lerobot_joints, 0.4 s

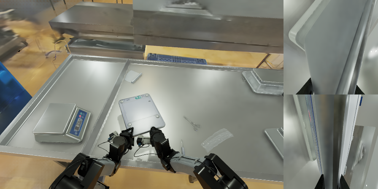R joints 41 93 31 38 23 -83, 351 -8 112, 89 26 -37, 34 16 93, 22. L joints -19 83 10 55 1 -104, 327 118 99, 90 -31 -31, 37 14 92, 51. Camera -41 45 851, 67 4 -74, 9 -100 2
{"right_j1.pos": 41.1, "right_j2.pos": 93.0, "right_j3.pos": 30.7, "right_j4.pos": 38.3, "right_j5.pos": 22.8, "right_j6.pos": -83.4, "right_grip.pos": 23, "left_j1.pos": -18.5, "left_j2.pos": 82.9, "left_j3.pos": 9.7, "left_j4.pos": 54.8, "left_j5.pos": 0.5, "left_j6.pos": -104.3, "left_grip.pos": 55}

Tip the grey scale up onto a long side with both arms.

{"right_j1.pos": 37.1, "right_j2.pos": 90.4, "right_j3.pos": 32.6, "right_j4.pos": 33.3, "right_j5.pos": 17.6, "right_j6.pos": -73.6, "right_grip.pos": 0, "left_j1.pos": -19.2, "left_j2.pos": 71.7, "left_j3.pos": 22.5, "left_j4.pos": 25.3, "left_j5.pos": 0.1, "left_j6.pos": -95.9, "left_grip.pos": 11}
